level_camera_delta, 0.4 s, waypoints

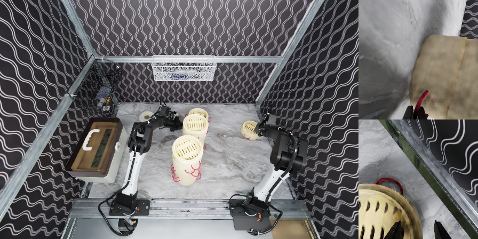R 565 837 565, 39 76 52, 80 0 -60, 38. L 37 870 617, 88 47 7, 47 -88 7, 7. Camera 895, 0 79 62, 100 0 0

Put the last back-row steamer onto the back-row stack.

R501505501500499500503 L500500500500500500498
